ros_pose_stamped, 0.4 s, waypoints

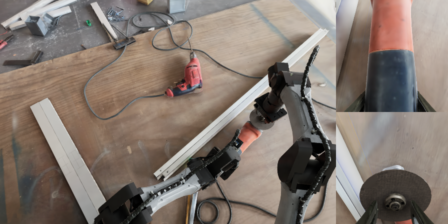R 469 -382 108, 6 -5 -100, -90 -44 -3, 45. L 330 -230 43, 46 -51 -73, -74 -67 0, 62. Camera 78 -15 865, 49 0 -87, -3 -100 -2
right_pose: {position: {x: 0.4689, y: -0.3818, z: 0.1080}, orientation: {x: 0.848, y: -0.528, z: 0.037, w: 0.006}}
right_gripper: {position: 0.0450}
left_pose: {position: {x: 0.3300, y: -0.2299, z: 0.0427}, orientation: {x: 0.850, y: -0.376, z: 0.337, w: 0.150}}
left_gripper: {position: 0.0617}

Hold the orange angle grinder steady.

right_pose: {position: {x: 0.4672, y: -0.3818, z: 0.1067}, orientation: {x: 0.849, y: -0.528, z: 0.033, w: 0.009}}
right_gripper: {position: 0.0295}
left_pose: {position: {x: 0.3301, y: -0.2299, z: 0.0427}, orientation: {x: 0.850, y: -0.377, z: 0.337, w: 0.150}}
left_gripper: {position: 0.0554}
